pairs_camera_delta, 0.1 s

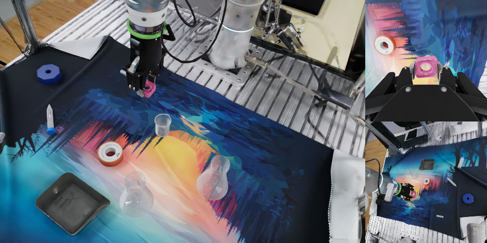R -98 -95 825, -9 59 80, 56 -63 54, 43. Camera 782, 9 -60 -79

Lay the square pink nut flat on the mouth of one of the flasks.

position x=+58 y=+71 z=-40 rotation rx=+3.4 ry=-14.2 rz=-19.3 grip=-41
